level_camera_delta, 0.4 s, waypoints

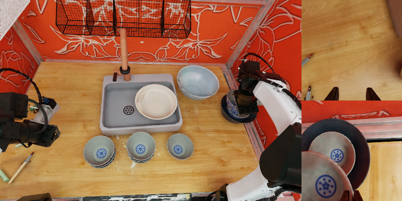R 435 570 359, 45 88 13, 2 14 -99, 7. L -314 572 229, 9 92 38, 98 0 -21, 34. Camera 717, 5 83 56, 100 -7 0

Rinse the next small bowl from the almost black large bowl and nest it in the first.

R427478500507467501493 L500500500500500500499
